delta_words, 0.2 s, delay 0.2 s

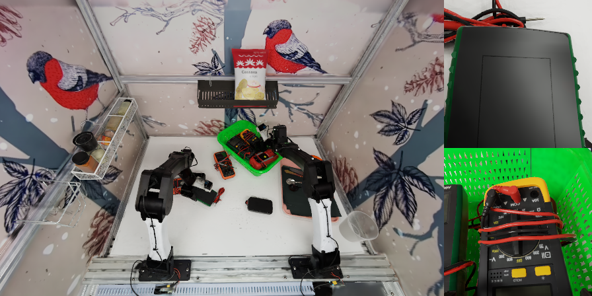R 217 797 718, -53 55 64, 78 3 62, 81. L -107 844 415, 36 91 -19, -41 -2 -91, 85. Camera 887, 1 77 64, 100 -1 0

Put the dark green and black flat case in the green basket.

R right 37 up 67 near 64 tipaway 1 cw 2 close 1 L right 1 up 49 away 1 tipaway 0 close 41
